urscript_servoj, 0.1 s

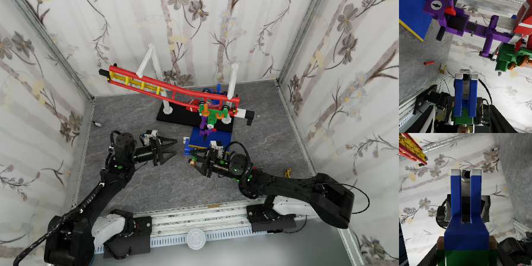R joints 54 64 20 46 -10 106, 192 4 235, 45 89 2, -23 13 -96, 51. L joints -19 64 33 13 55 -89, 244 74 229, 24 -95 -20, 26 -14 96, 61. Camera -129 -4 961, 50 -3 -86, -10 -99 -2
servoj([0.9344, 1.1131, 0.3494, 0.8038, -0.1746, 1.8507]) # right
rq_move(121) # right
servoj([-0.3338, 1.1157, 0.5782, 0.2295, 0.9595, -1.5563]) # left
rq_move(95) # left

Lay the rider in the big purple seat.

servoj([0.9349, 1.1092, 0.3433, 0.7939, -0.1749, 1.8479]) # right
rq_move(160) # right
rq_move(93) # left
